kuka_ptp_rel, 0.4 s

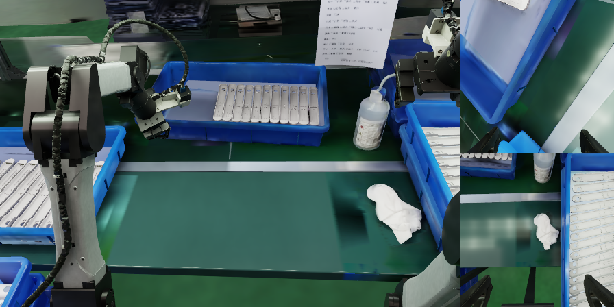R joints -12 77 99 -84 -6 -11, 275 -294 354, 48 0 -88, -1 -100 0, 93. L joints 2 121 96 -34 7 66, 524 244 128, 50 -11 -86, -80 -43 -41, 78. Camera -247 -25 701, 75 8 -66, 6 -100 -6

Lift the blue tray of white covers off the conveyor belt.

L: PTP_REL {A1 -6.13, A2 11.86, A3 14.44, A4 -2.26, A5 0.74, A6 12.14}
L: GRIP(78.9)
